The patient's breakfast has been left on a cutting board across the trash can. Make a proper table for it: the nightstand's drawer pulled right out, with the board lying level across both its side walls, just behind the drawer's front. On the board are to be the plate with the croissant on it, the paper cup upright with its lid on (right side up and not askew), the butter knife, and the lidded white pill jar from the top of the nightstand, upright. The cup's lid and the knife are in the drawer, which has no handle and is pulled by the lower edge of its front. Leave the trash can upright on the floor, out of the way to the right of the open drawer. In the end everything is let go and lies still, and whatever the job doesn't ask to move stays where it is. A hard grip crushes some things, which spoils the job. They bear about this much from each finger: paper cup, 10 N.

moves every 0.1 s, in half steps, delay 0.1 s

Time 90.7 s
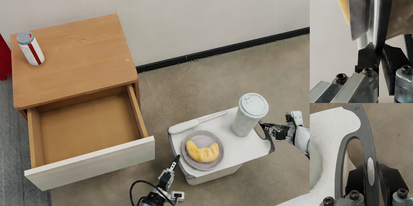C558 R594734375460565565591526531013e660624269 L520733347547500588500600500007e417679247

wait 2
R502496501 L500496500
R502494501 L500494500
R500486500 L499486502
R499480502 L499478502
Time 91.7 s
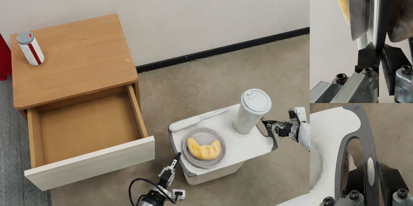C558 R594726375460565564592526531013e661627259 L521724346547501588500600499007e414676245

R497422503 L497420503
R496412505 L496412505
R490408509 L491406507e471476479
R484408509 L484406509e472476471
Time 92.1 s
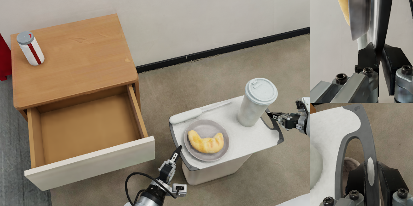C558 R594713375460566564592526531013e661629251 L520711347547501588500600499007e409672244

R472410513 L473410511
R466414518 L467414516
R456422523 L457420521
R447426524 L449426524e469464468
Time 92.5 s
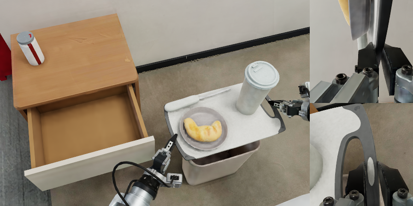C558 R589697377460566564592526530013e661630250 L515695349547501588500600499007e403665239

R441440522 L441440522e472468460
R436452520 L438452520
R451470512e499478544 L452468515
R447472511503500499490e498476546 L449472512
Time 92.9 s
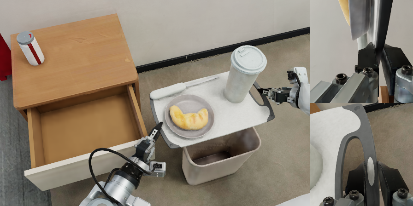C558 R578687381460565565592526530013e661629259 L504685353547500588501600499007e398658233

R439478506 L437478510
R443480505 L442478509501500503494
R442482503 L440480506
R432484499 L433484504
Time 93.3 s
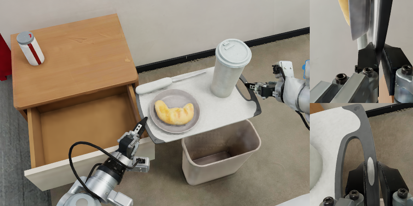C558 R567683383461565565592526530013e660625268 L493681354548501588500600499007e394652227

R441486498 L440486502
R441492494 L439490498
R432494489 L430494494e493478455
R436494488 L436494496e495482460
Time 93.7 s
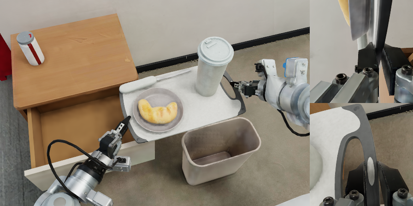C558 R554681382461565565592526530013e657622279 L480679353548501588500600499007e391646220

R437498486500500500490 L436498494
R429502483 L429500490500500500494
R436502484 L434500489
R436500482 L435500492
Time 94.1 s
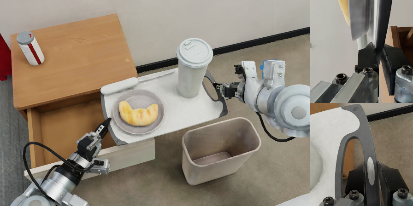C558 R541680380461565566592526529014e652618292 L468679351548500588500600500007e390641212

R430500482 L429498490
R436498484 L433496491
R436500484 L433498491
R429500483 L427498491
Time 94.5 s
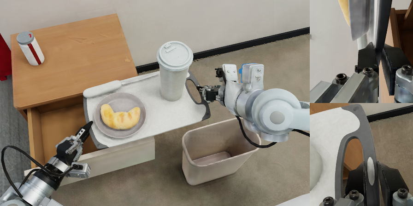C558 R529680377461565565592526529014e645614304 L455679349548500588500600499007e390637207

R434498483 L432496493
R435498485 L432496493
R429500483e432476561 L427498491
R436500484e434478553 L433498491
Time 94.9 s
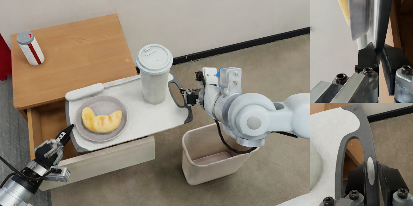C558 R514680374461565565592526529014e632610318 L440679346548501588500600499007e390633203

R436502484 L435500492
R429508483498500499490 L429504492500500500494
R445506487 L443502494
R447510488 L444506495497500501494
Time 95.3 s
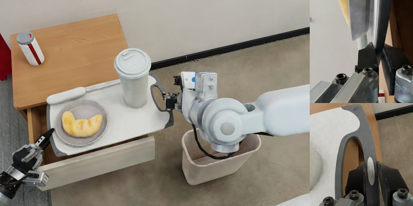C558 R503681372462565565592526528013e620607327 L429680344549501587501600499007e390631201

R441516486496500499490 L441512492
R455512488 L455508495
R465512492 L463512495496498499495
R465518490496498499490 L463516495
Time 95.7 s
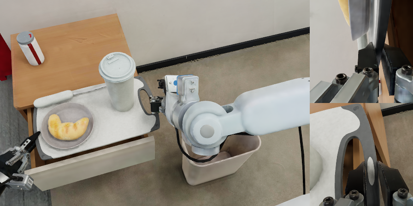C558 R494684370463567564593525528014e609607332 L420682342549502587501600497007e390631201

R467516491 L467514497e503510499
R475514493496500501490 L475514498496500499494
R479516493 L478514496
R480512495498498499490 L482512498
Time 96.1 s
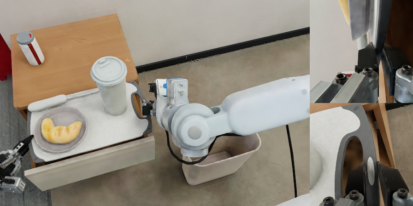C558 R489687369463569562593526527013e603608335 L415685341549504587501600494007e390633201

R488508498 L487508500498498499495
R491510497498500499490 L489508500
R489512494 L490510499496500499494
R489512494496500499490 L488512498
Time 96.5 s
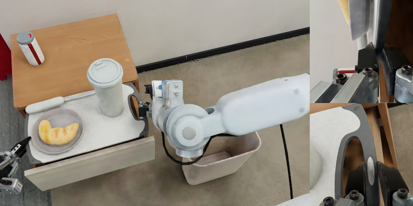C558 R487689369463569562593525527013e601609336 L413687341549505587502600493007e390633202

R493508495 L492506499
R494506498 L494504500
R492506497 L494506500498498499495
R494506498 L494504500
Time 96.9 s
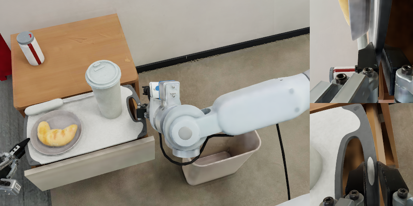C558 R486691368463571561593525527013e599610336 L411689341549506587502600492007e390634202

R497502497
R497500497
R497500497
R497502497
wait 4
R500504500 L500504500
R500508500498498499490 L499506502
R500512500 L501512503
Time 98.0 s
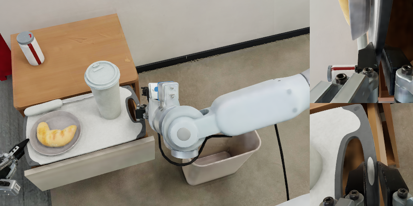C558 R485691368463571561593525527013e598610337 L411689341548506587503600491007e390634202

R502516501 L501514503
R502516501 L501514503
R500514500498500499490 L501514503498502499495
R499514502 L501514503
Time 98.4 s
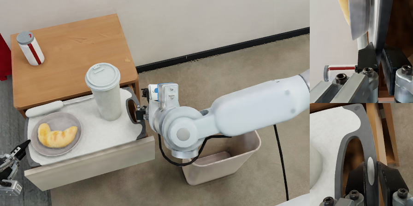C558 R485694368463571560593525527013e598611337 L411692341548507587503600491007e390635203

R499514502 L501512503
R501512504498500499490 L501512504
R499512508 L500512506
R500508506 L501508504
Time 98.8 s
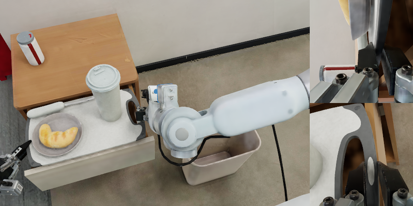C558 R485696369463572559593525527013e598612337 L410694342549507587503599490007e390637205

R499504508 L500504506
R498502512 L499502510
R497502514 L498500512
R497500514 L497498514e497496514
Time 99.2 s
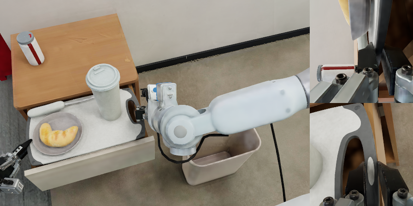C558 R485697370463572559593525527013e597613337 L410695343549507587503599490007e390638207

R497500516 L497500514e497496516
R496500511 L499498510
R497504508505502504490 L500502506506500502494
R498508506509502505490 L501506503509500505494
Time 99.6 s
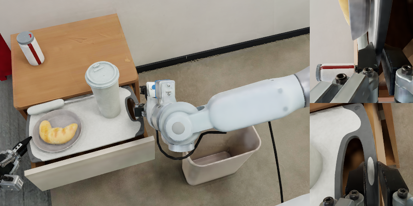C558 R484697373463571560593526527013e597613337 L409695346549507587503600491007e390638209

R503516499509500503490 L503514499509500505495
R503516499509500503490 L503514499509500503495
R503516497506500502490 L503516499508500503494
R501516496504500501490 L503514499
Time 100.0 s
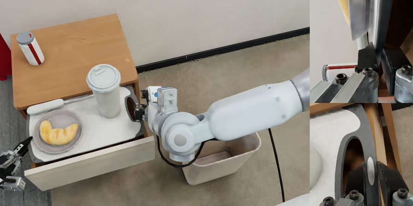C558 R484699374461566565592526528013e596616338 L409697346548502588499600498007e390640211

R501516498 L500512500
R501516498 L500514500
R501514498 L500512500
R501514496 L503514499
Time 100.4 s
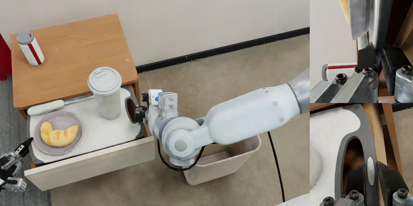C558 R483702373460564566592527529013e595617338 L409699346548501588499600499007e390642212

R503510499 L505512498
R504508499 L505510498
R500500500 L500500500500500500494
hold
hold
